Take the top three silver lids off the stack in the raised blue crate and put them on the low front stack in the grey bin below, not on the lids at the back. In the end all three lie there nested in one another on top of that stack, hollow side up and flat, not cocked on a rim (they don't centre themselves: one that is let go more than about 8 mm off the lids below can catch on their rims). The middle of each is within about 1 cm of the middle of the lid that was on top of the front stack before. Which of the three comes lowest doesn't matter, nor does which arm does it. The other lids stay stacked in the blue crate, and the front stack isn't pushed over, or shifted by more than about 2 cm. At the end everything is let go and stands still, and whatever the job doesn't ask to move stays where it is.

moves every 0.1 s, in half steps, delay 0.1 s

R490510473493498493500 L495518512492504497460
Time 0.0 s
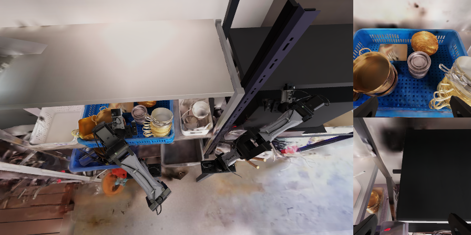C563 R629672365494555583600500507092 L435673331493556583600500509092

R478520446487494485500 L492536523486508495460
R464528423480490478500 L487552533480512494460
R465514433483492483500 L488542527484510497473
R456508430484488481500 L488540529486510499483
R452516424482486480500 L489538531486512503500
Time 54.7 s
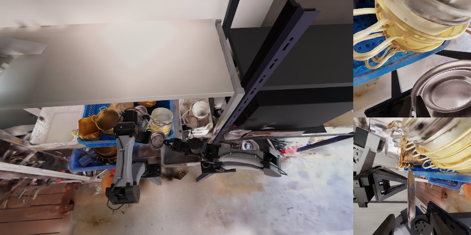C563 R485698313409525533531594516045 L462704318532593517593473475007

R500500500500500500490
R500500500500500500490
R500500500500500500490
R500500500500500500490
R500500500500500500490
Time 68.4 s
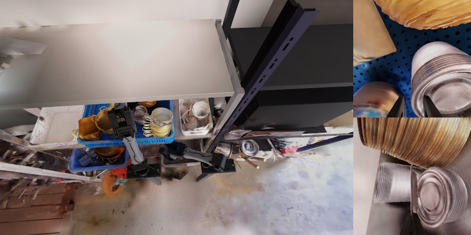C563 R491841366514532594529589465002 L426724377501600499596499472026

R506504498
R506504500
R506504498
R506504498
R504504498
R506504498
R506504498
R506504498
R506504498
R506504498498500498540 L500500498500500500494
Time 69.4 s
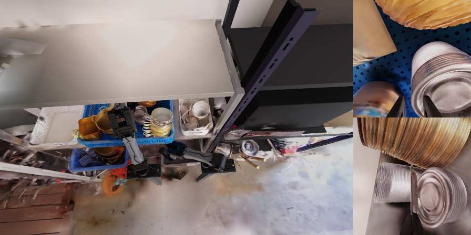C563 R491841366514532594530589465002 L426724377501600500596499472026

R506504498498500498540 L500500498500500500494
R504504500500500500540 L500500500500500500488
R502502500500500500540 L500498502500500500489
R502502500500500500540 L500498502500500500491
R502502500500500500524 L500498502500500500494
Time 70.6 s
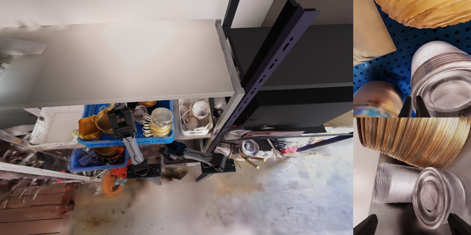C563 R492841366514532594530589465092 L426724377501600499596499472007

R504502500 L500492500
R506500500502502500500 L500486498
R506500500 L500486498
R506500500 L500488496
R506500500 L500488494
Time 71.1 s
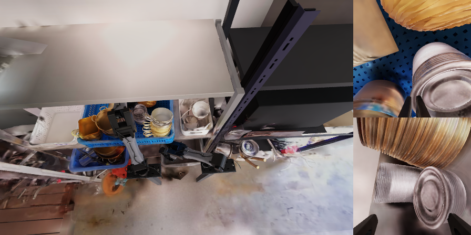C563 R492841366514532594530589465092 L425721377500600501596500472007

R506500500 L500488494
R506500500 L500486494
R506500500 L502490494
R506500500 L502496494
R506500498 L502502494
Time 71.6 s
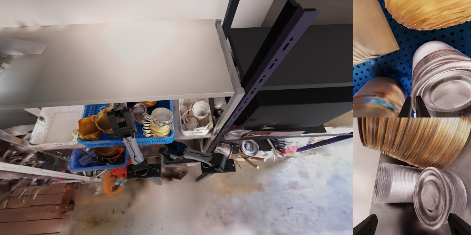C563 R492841366514531594530589466092 L426718377500600501596500472007

R504500498 L500504496
R504502498 L500506496
R504502498 L500506498
R504502498 L500506498
R504502498 L500506498
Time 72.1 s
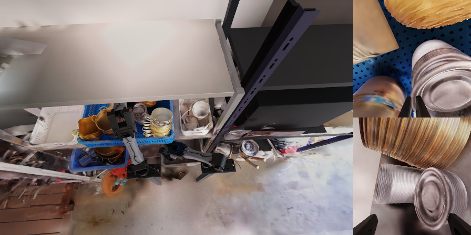C563 R492841366515531594529589466092 L426718377500600500596500472007

R504504498 L500506500
R504504498 L500506500
R504504498 L500504500
R504504498 L500504500
R504504498 L500504500
R504504498 L500504500
R504504498 L500504500
R502500500500500500500 L500504500
R500496500502500504500 L500504500
R498494502503502506500 L500504500
R496490502505502508500 L500504500
R496490502507502509500 L500504500
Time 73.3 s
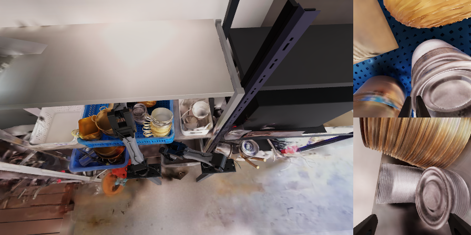C563 R491840367514530594528590467092 L426718377501600500596499472007

R494486503507502511500
R496490502505502508500
R498494502504500504500
hold
hold
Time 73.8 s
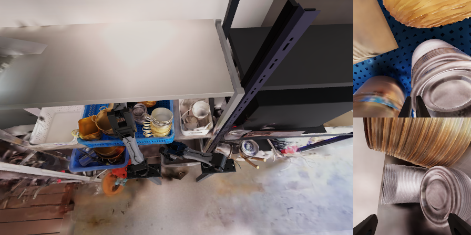C563 R491839367514528595524592469092 L426718377501600499596499472007

hold
hold
hold
R502502498
R502502498
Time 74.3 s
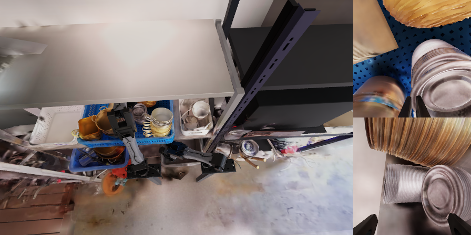C563 R490838367513528595523593470092 L426718377501600499596499472007

R502502498
R502502498
R502504498
R502504496
R503496484504500498500 L498488496505500506500
R502490470508500497500 L495476490509498513500
R500494470506498498500 L493466483512498519500
R492496473504494502500 L491446485520498524500
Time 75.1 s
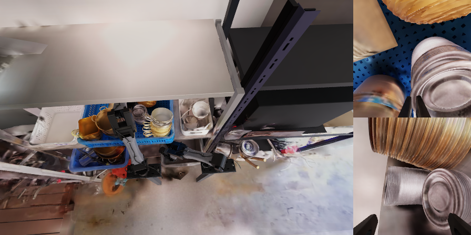C563 R492837367516526595524593471092 L425720375499600497596500472007

R476502474497482512500 L491434491528496526500
R462508473492472519500 L488438495528494528500
R444506469490458525500 L486450495526492528500
R420500469487448531500 L484458497524492528500
R429476458492444521500 L485458491522494528500
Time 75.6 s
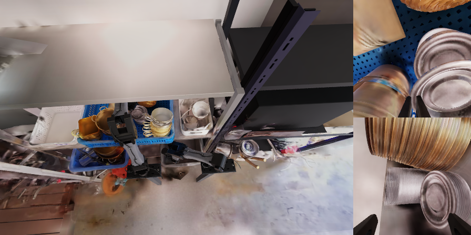C563 R493838365509527596521594471092 L424714371486599504595514472007

R440454449497442512500 L485454489522494530500
R455440436500450504500 L487452485522494530500
R449424434504458504500 L489454483522494530500
R424414446505466510500 L489460487520494526500
R401406456505470514500 L488460479518496526500
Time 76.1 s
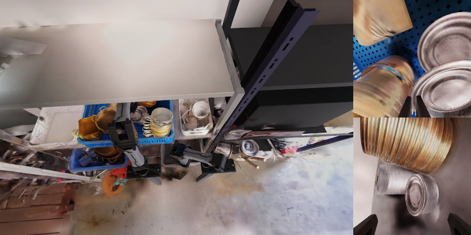C563 R506839354494535594536588470092 L424711365473596507592528472007

R381410482504476522500 L489464487516496519500
R370416497504482526500 L491468493515494515500
R355418512505484533500 L492470505515494509500
R350418514507484533500 L494474505515494507500
R350418514507484533500 L496474506515496507500
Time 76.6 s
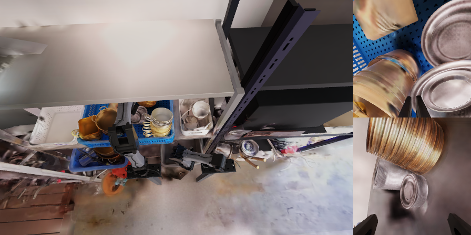C563 R511838348491537593543585470092 L423709362467594507590534472007

R350418514507484533500 L495476508515496507500
R358420517505488533500 L496478506514496505500
R391422503502490522500 L497480488509498509500
R430422492495492508500 L497484464501500512500
R465428481490494495500 L497488444495502516500
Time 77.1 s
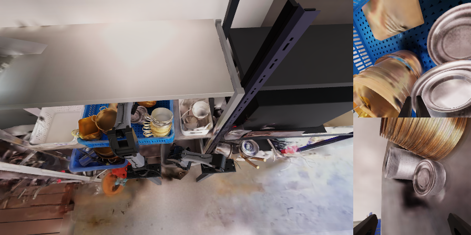C563 R499832347482535592539588474092 L422706362463592512589539475007

R484428477487494487500 L495488437493502513500
R486424477484494481500 L492492431491502509500
R476424476482488474500 L492496429488502505500
R468428477481484468500 L494500425486502501500
R466432471483480464500 L496504421484502497500
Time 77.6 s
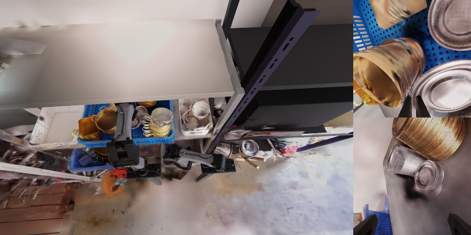C563 R501819341483545587553579470092 L422703351457589514586545476007

R473434464483476459500 L499508418483502493500
R478432454488472455500 L503510416483502487500
R482430448492470453500 L511512417484502481500
R484424447496468455500 L522514424486502475500
R488420447497466458500 L532516428488504471500
